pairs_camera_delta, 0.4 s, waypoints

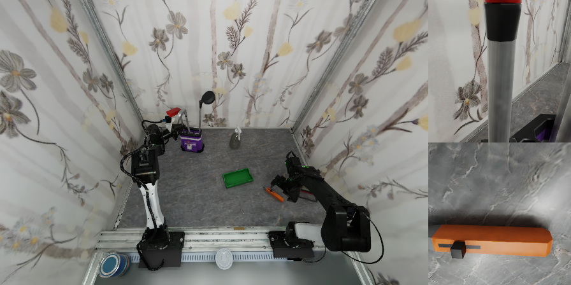R 354 269 845, -11 58 80, 74 59 -33, 96. L -193 -103 971, 79 -48 38, 61 61 -50, 12. Camera 897, 1 -63 -78

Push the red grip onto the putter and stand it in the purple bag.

R: position x=+2 y=+15 z=+24 rotation rx=+1.6 ry=+0.3 rz=+0.1 grip=+1 | L: position x=+0 y=+5 z=+3 rotation rx=+0.4 ry=+0.1 rz=+0.5 grip=-12
